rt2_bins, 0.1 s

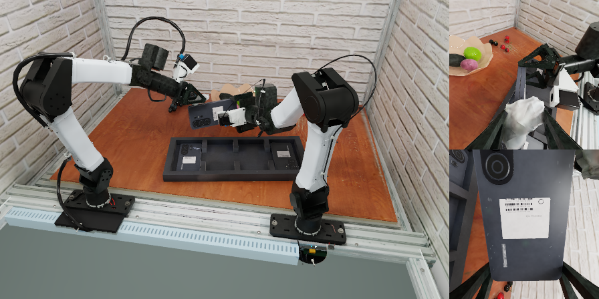R 360 -49 163, 69 67 -28, 25 14 96, 78. L 307 58 226, 37 -80 -47, -81 -53 25, 50. Camera -601 -174 701, 80 13 -59, 16 -99 0

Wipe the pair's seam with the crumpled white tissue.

0 128 128 128 128 128 128 149 125 135 134 128 129 130 233
